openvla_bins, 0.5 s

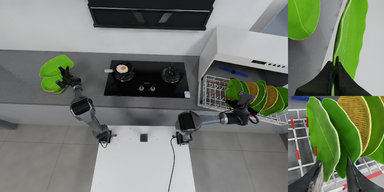R 595 39 739, 59 -28 76, 78 43 -45, 30. L -603 -172 895, -75 -41 52, -18 -63 -76, 4. Camera 865, 1 -48 -88

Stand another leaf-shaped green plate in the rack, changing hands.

77 114 138 141 89 135 102 180 100 130 129 146 163 0
